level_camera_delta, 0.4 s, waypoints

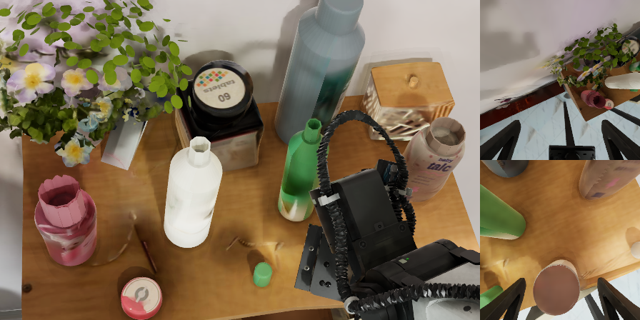R 187 715 302, 12 87 48, 97 0 -22, 82. L -244 436 372, 14 87 47, 96 0 -29, 94. Camera 759, 7 85 52, 100 -8 0

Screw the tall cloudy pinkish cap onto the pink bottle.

R497499503500497501499
